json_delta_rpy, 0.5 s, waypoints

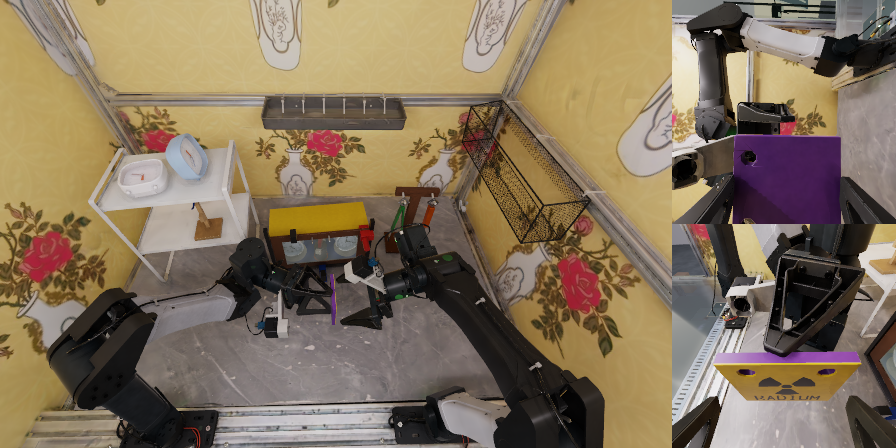R 203 -92 236, -8 91 -40, 100 7 -5, 92. L 203 -52 233, -41 -91 0, -2 1 -100, 77. Camera -63 -63 801, 65 -2 -76, -2 -100 1

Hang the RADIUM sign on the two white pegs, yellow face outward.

{"right": {"position": {"x": 5.6, "y": 21.0, "z": -5.9}, "rotation": {"roll": 0.0, "pitch": -2.4, "yaw": -1.3}}, "left": {"position": {"x": 0.6, "y": 0.2, "z": 0.0}, "rotation": {"roll": 0.2, "pitch": 0.2, "yaw": 0.3}, "grip": 0.78}}
